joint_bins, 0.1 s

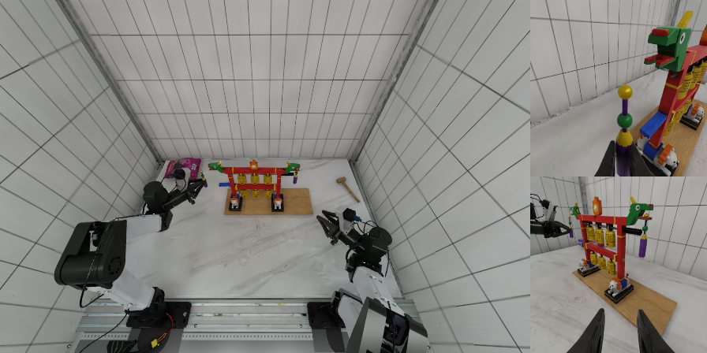R joints -27 61 11 46 -69 -3, 277 -265 185, 74 67 -4, 67 -74 -1, 30. L joints 4 97 42 50 48 1, 435 202 184, 71 -70 -8, -70 -71 5, 14. Camera -47 -62 794, 64 1 -77, 0 -100 -1

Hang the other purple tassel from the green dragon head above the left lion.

128 128 128 128 128 128 83 127 129 129 129 127 127 1
